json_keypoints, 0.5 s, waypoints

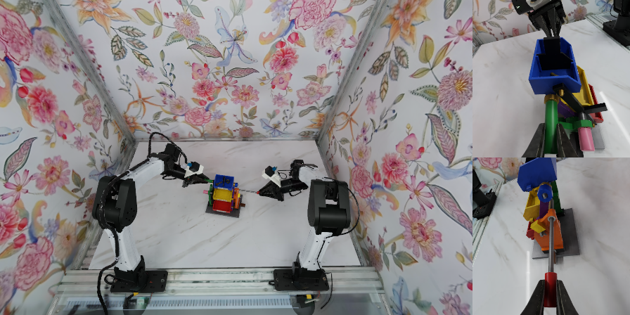R 322 -179 120, 1 88 -47, 95 -16 -28, 13. L 363 72 157, -8 -90 -43, -97 17 -16, 13. Camera -120 -61 901, 64 0 -77, -1 -100 0
{"right": {"points": [320.3, -284.9, 176.5, 306.2, -176.2, 124.9, 337.1, -181.5, 115.8]}, "left": {"points": [373.3, 179.7, 207.8, 347.2, 74.4, 154.1, 379.0, 68.9, 159.4]}}

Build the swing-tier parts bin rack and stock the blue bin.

{"right": {"points": [319.9, -268.0, 180.8, 313.7, -161.6, 124.8, 332.7, -165.0, 119.8]}, "left": {"points": [372.1, 179.5, 206.7, 350.8, 72.4, 156.0, 370.2, 68.9, 159.0]}}
